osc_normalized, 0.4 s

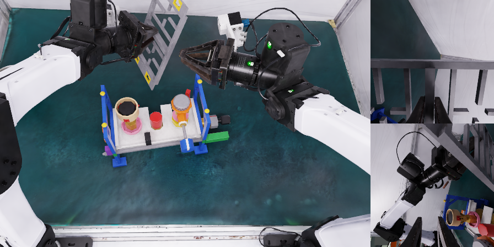R 353 -9 286, 31 95 -8, 17 -14 -97, 22. L 498 71 201, 60 -69 -41, 23 -34 91, 10. Camera -14 21 724, 44 -5 -90, -2 -100 5

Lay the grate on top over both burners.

[0.052, 0.153, 0.015, 0.141, 0.213, 0.042, 0.54, -0.192, 0.079, 0.195, -0.234, -0.085, -0.085, 1.00]
